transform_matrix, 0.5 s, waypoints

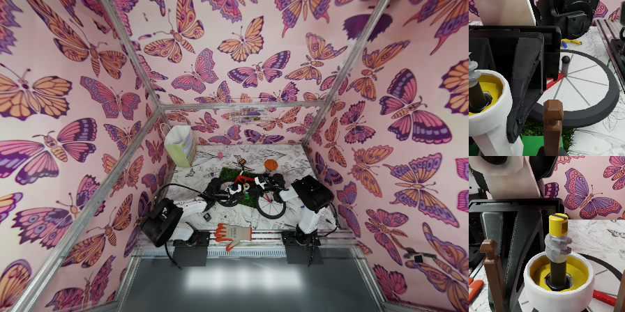R 238 -15 146, -8 100 -1, 100 8 0, 22. L 197 12 144, 7 -96 -26, -100 -7 1, 7. Camera -116 49 883, 64 1 -77, 0 -100 -2
right matrix: -0.003 0.997 -0.082 0.238 0.012 0.082 0.997 -0.015 1.000 0.002 -0.013 0.146; gripper: 0.022
left matrix: 0.025 -0.997 0.066 0.197 -0.257 -0.070 -0.964 0.012 0.966 0.007 -0.258 0.144; gripper: 0.007

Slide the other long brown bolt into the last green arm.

right matrix: -0.003 0.997 -0.081 0.238 0.012 0.081 0.997 -0.015 1.000 0.002 -0.013 0.146; gripper: 0.015
left matrix: 0.037 -0.997 0.069 0.199 -0.257 -0.077 -0.963 0.007 0.966 0.018 -0.259 0.144; gripper: 0.000
